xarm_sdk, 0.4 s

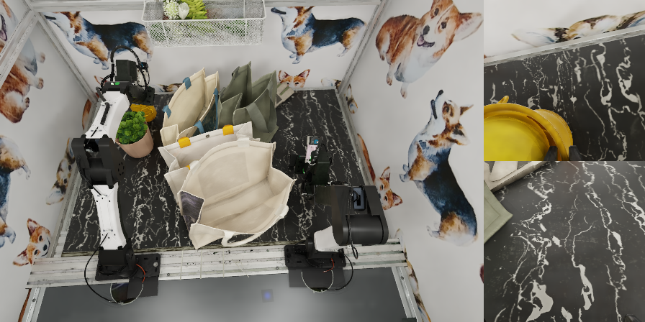R 362 -323 62, 87 -4 -48, -7 -100 -4, 91. L 611 275 147, 64 -5 -77, -19 -98 -9, 9. Camera -132 -48 921, 49 -3 -87, -6 -100 1
right.set_servo_cartesian([362.5, -323.5, 61.8, -175.2, -60.9, -8.2])
right.set_gripper_position(850)
left.set_servo_cartesian([610.7, 275.2, 147.1, -173.4, -39.3, -14.9])
left.set_gripper_position(87)

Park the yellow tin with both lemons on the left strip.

right.set_servo_cartesian([362.6, -323.5, 61.9, -175.2, -60.9, -8.2])
left.set_servo_cartesian([613.3, 275.9, 143.3, -173.1, -39.3, -15.1])
left.set_gripper_position(0)
